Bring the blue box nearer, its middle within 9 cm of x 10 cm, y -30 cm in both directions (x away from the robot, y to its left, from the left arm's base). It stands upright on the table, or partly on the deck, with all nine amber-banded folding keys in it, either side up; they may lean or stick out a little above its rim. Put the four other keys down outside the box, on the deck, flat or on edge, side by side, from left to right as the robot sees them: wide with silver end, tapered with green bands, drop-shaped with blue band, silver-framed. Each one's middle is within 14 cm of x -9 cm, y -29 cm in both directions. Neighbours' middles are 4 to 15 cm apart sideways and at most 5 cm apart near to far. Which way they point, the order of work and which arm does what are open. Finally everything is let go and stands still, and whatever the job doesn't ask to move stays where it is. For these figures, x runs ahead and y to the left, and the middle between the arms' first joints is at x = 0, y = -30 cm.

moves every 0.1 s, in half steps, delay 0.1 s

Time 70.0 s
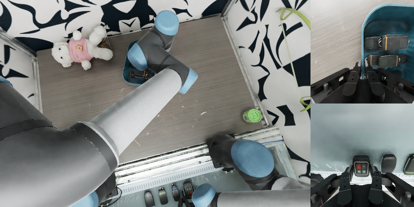C578 R539680187500590543402509480038 L503670333489599501402489515006

R503504505 L529496373
R503502503500500500514 L527496375
R504502501500500500511 L527496375
R505480489500500500511 L529496373
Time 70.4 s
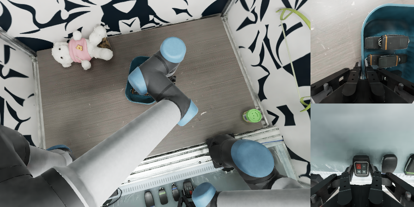C578 R539681187500590543402509480040 L507669310489599501402489515006

R503458478500500500506 L529496373
R501418461 L529496373
R501396451 L527496373
R501398453 L527498373
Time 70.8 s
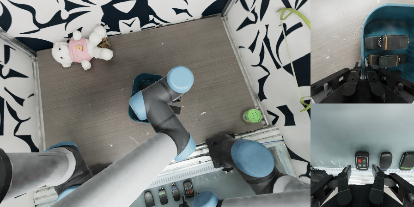C578 R540671183500590543402510480048 L511669287489599502402489515006

R499418461 L527498373
R499454477500500500537 L527498377
R500474484500500500537 L526498381
R501494494500500500535 L522506398
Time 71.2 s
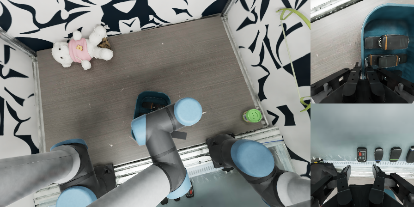C578 R539658177500590544402510480057 L516669264489599502402489515006

R501496496500500500522 L520512412
R500500498500500500509 L514520442
L510520459
L506518481
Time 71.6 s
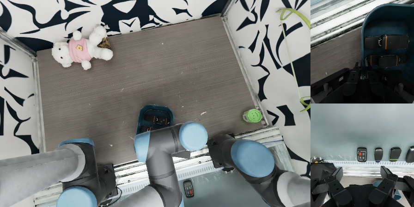C578 R539658177500590544402510480085 L518671250489599502402489515006

L504516491
L503512497
L500510498
L502504499
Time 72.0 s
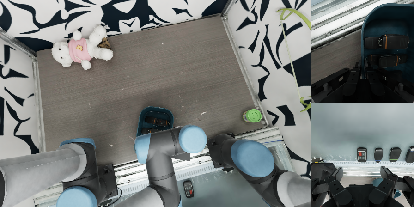C578 R539658176500590544402510480085 L519674249490599502402490515006

L502504499
L500502498500500500528
L500502498500500500528
L500502498500500500528
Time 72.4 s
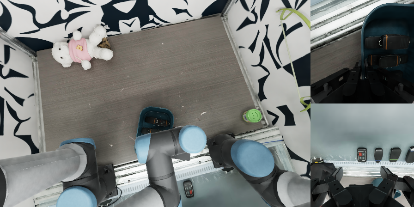C578 R539658176500590544402510480085 L519674249490599502402490515012

L502500499500500500516
L502484499
L502468500
L502442500499500496500
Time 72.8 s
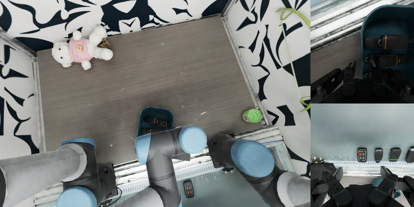C578 R539658176500590544402510480085 L519673248490599502402489515034

L502426500498500491500
L502418500497500487540
L502424500497500485540
L502448500499500487540
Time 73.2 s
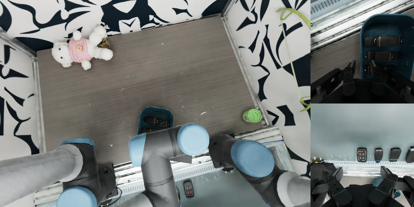C578 R539658176500590544402510480085 L519661248495600501401495516042

L502466500500500490537
L501486502499500496524
L500492502499500498511
hold
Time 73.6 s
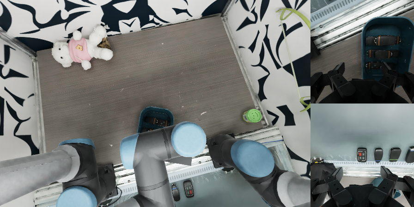C578 R539658176500590544402510480085 L519655248500600500401500516085

hold
hold
hold
hold
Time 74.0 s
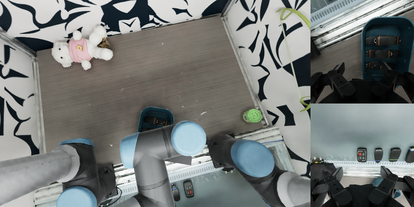C578 R539658176500590544402510480085 L519655248500600500401500516085

hold
hold
hold
hold
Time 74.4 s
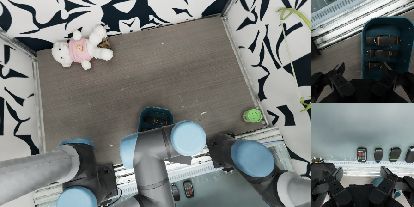C578 R539658176500590544402510480085 L519655248500600500401500516085

hold
hold
hold
hold
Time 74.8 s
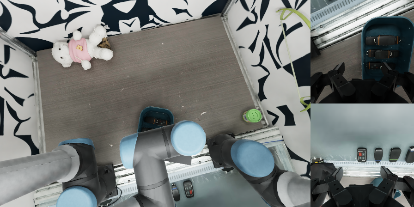C578 R539658176500590544402510480085 L519655248500600500401500516085

done
